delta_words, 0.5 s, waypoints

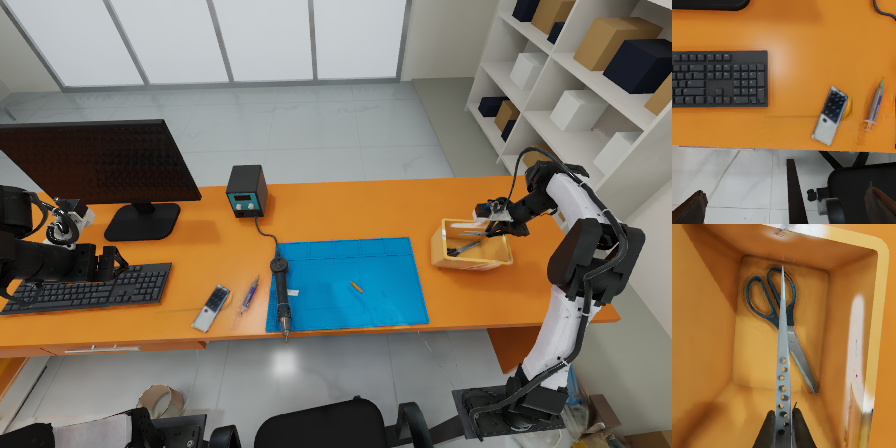R 438 681 538, -38 92 12, 2 -12 99, 8. L -470 494 309, -3 89 46, 100 0 7, 92. Camera 806, -1 76 65, 100 1 0

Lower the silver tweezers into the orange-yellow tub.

R left 14 down 44 near 4 cw 3 close 8 L right 0 tipaway 0
